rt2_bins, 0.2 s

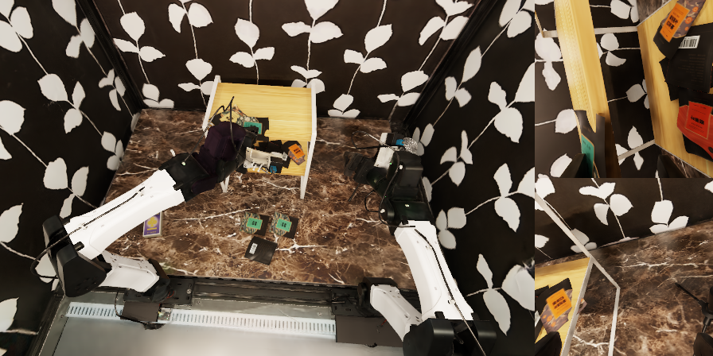R 348 -259 258, 88 23 -42, 6 -93 -37, 94. L 342 49 323, 83 -33 -45, -42 16 -89, 48. Camera -117 -13 890, 52 2 -85, 6 -100 1

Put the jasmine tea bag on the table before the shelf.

0 128 128 128 128 128 128 0 125 127 137 128 128 128 142
